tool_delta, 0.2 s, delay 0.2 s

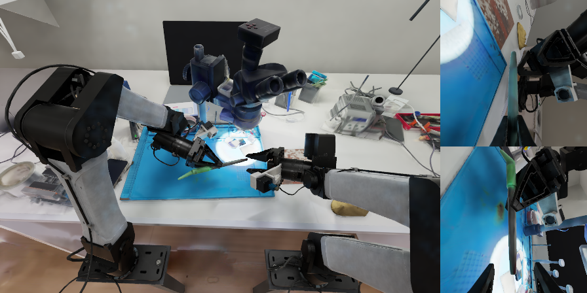R 90 443 323, -84 34 43, -8 -85 52, 45. L -8 452 326, 90 33 -29, 23 -91 -33, 12. Camera 546, 0 75 66, 100 0 0

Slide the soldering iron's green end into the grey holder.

R502497517500501500499 L500500500500500500488
